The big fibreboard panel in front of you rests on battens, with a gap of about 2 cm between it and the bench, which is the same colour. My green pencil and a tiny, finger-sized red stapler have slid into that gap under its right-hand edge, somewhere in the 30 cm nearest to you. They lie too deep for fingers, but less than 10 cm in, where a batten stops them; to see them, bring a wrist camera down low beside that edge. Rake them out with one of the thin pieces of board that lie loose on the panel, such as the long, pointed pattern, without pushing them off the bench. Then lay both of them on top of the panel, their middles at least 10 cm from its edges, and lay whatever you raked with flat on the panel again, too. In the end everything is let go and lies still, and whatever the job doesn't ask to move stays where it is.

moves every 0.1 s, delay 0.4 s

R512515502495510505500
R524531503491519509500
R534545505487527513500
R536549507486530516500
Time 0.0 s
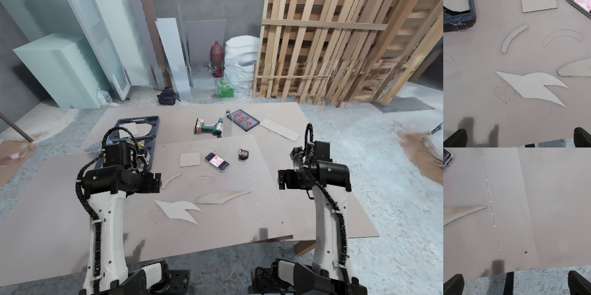C547 R567645336500589546600500499094 L429643333499588547600501500094

R535546509487531516500
R533544509488532516500
R532545508488532516500
R532546507488532517500
R532547506487533517500
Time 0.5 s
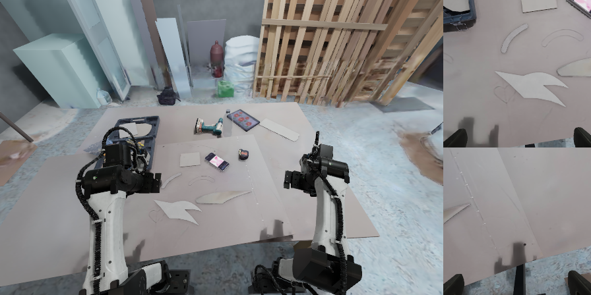C547 R580660337500596529595509469094 L429643333499588547600501500094

R532547506487533517500
R531544507487533516500
R532540509488533515500
R531538509488533514500
R527540506488532514500
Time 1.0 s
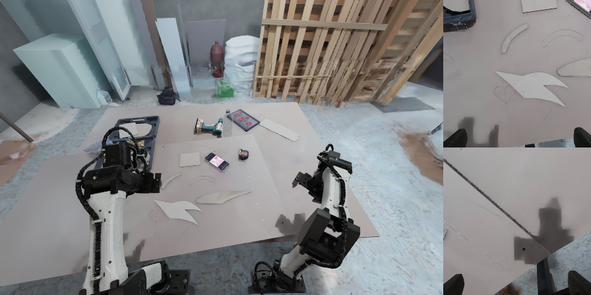C547 R594681339490599510571514431094 L429643333499588547600501500094

R521543503487530515500
R516544502487529515500
R511546502488528514500
R507547501488527513500
R502530500492519510500
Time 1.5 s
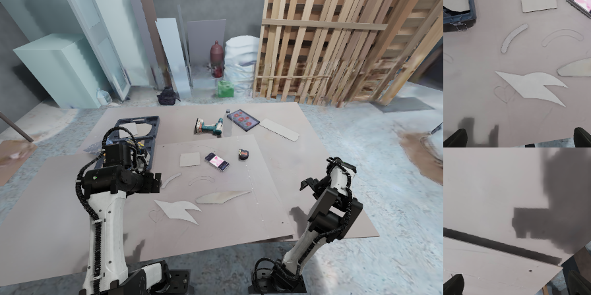C547 R606699343478598501541510409094 L429643333499588547600501500094

R501513501496512506500
R499499501498507504500
R498495501499505503500
R498495499499503503500
R497495498498503504500
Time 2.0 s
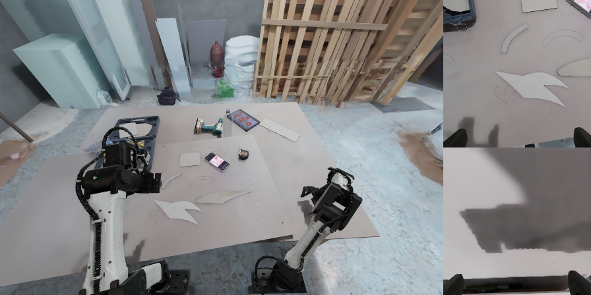C547 R611718343465593495512499401094 L429643333499588547600501500094

R497496497498502504500
R496497495497501504500
R493501492496501504500
R493502493496500504500
R495502495498500502500
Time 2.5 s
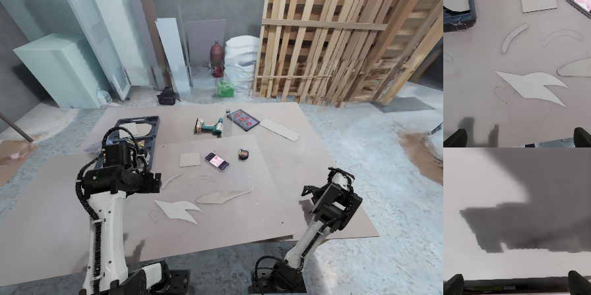C547 R612717345465594498509501400094 L429643333499588547600501500094

R497501497
R499501498
R499501498
R499501498
R499501499
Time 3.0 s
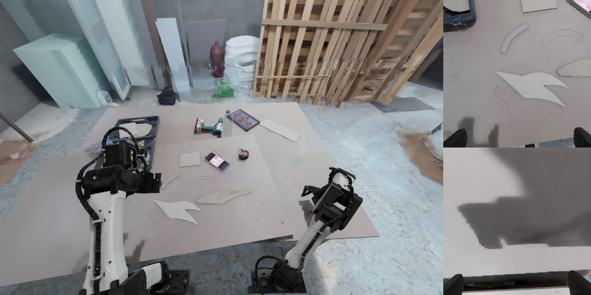C547 R611716344463593497507499400094 L429643333499588547600501500094

hold
hold
hold
hold
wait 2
R485481503502488494500 L498500500
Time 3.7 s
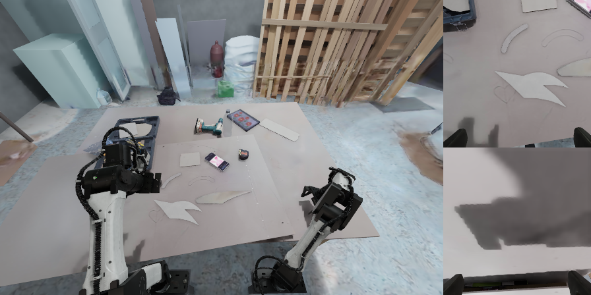C547 R610717343462592496507499400094 L429643333499588547600501500094

R469463505504477488500 L495499499
R454450509506467483500 L490498498
R448441518511460480500 L485497497
R445450520512458481500 L479495496
R444466517511459484500 L479493496
R440481517510459487500 L478490495501504498500
R436487521511458488500 L478490493501505498500
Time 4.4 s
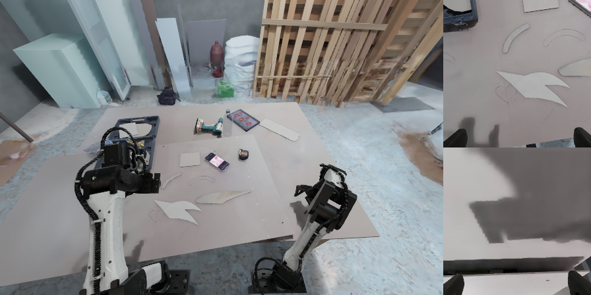C547 R596707344471595490532500405094 L426643332498588547600502501094

R434488526513458489500 L478491492500505498500
R433486528515458490500 L479492492500505498500
R433486525515459491500 L481492493500506497500
R432487521515459493500 L482492493500506497500
R430487516515459494495 L486492494500506497500
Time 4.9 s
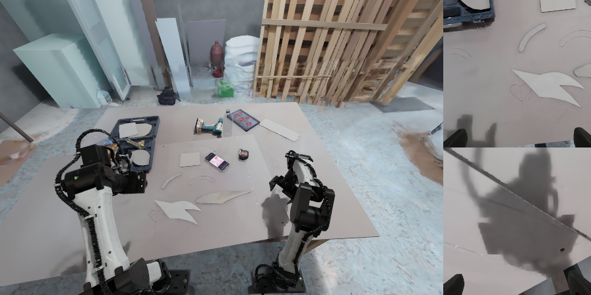C547 R566700348487598486577501436094 L413641331495588547600503504094

R428487514515459496495 L489493494501505497500
R426487509514458498490 L495495494501505496500
R424487507513458499492 L499495495501504496500
R422488504513459500488 L503496497501504496500
R420492500511459501491 L506496498501504496500
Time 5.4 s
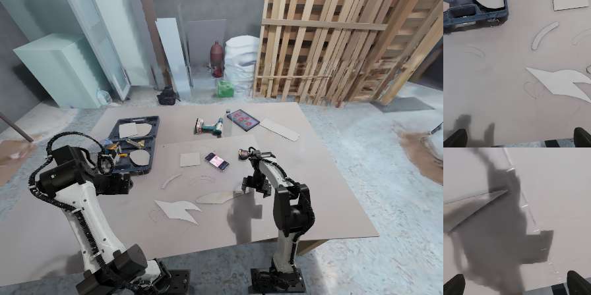C547 R534700349498599488599501486090 L402639329495588546600503503094

R419499494508459501488 L507497498501503496500
R418502491506458501492 L506496498501502496500
R418502489506459501488 L506496498501502496500
R419500486505459500492 L506497498501502497500
R428504485504463499490 L505498499501501497500
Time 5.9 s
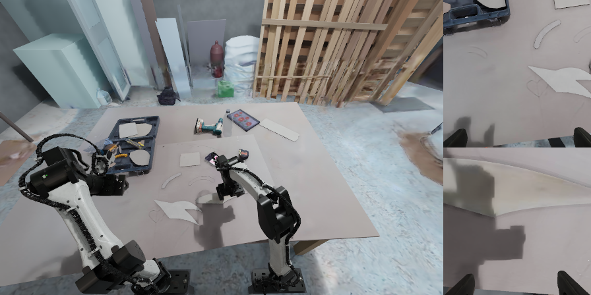C547 R503698342500600495592502540071 L401639328497589546600503501094

R436509485503467499494 L504499499
R453517487502475497500 L502499499
R462522490502481497500
R470527492501486496500
R472529494502489497500
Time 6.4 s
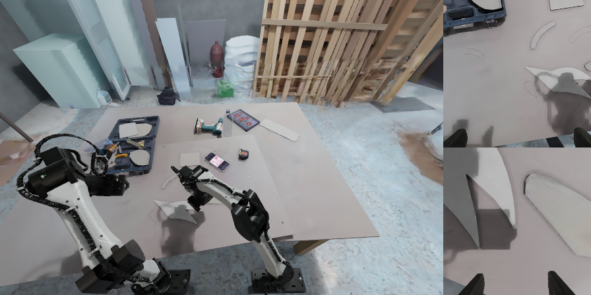C547 R470701333500600497561503579055 L402638328500588547600501499094

R480520498503492498500
R487509501504495500500
R490498506505496502500
R491495508505497502500
R491495508505497502500
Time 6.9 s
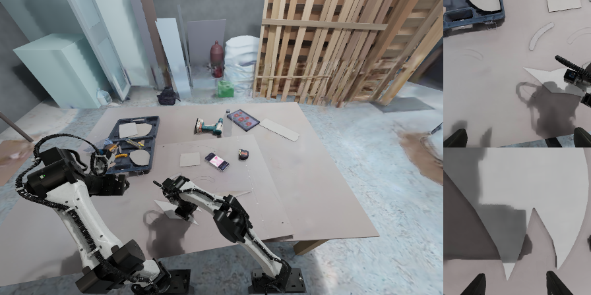C547 R460712327505600494548503588055 L402638328500588548600500499094

R491495508505497502500
R493498506504498501500
R496502502
R497503500
R498503500
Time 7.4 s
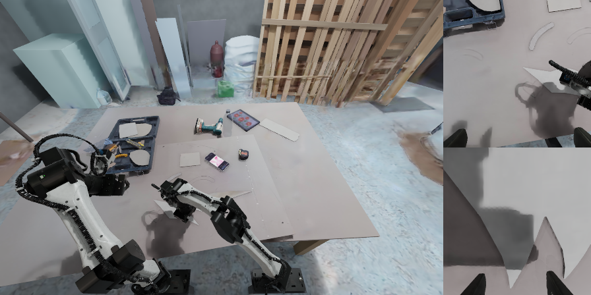C547 R459712327505600496546502589055 L402638328500588548600500499094

R498502501
R498500501
R498499501
R498499501
R498499501
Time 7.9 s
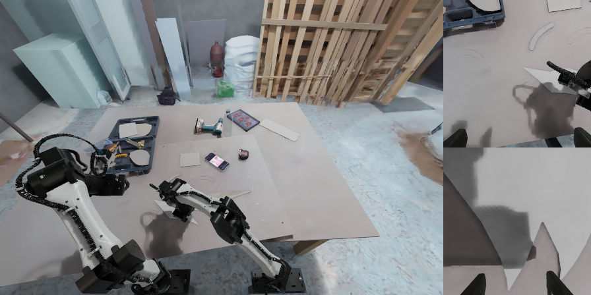C547 R458713327506600497544500590055 L402638328500588548600500499094

R498499501
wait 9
R498503500
R495509500500499501500
R495510499
R497515498
R500518497
R502520496
R505523495498500497500
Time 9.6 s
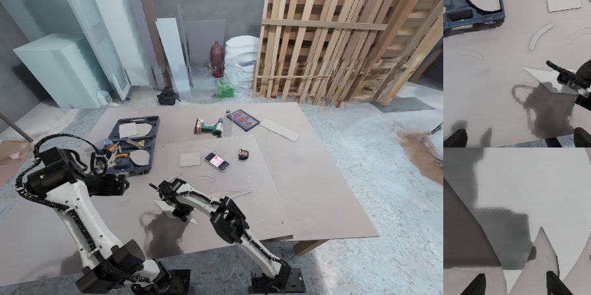C547 R457713328504600498544500590055 L402638328500588548600500499094

R504523495498500497500
R505524495498500497500
R505522495498500497500
R506519495498500497500
R507517494497500497500
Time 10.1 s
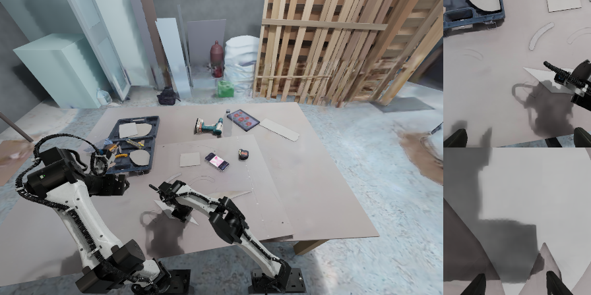C547 R455717329502600500544499590055 L402638328500588548600500499094

R507516494497500497500
R507515494497500497500
R507514494497500497500
R507513494497500497460
R507513494497500497460
R507513494497500497462
R507513494497500497462
R507513494497500497462
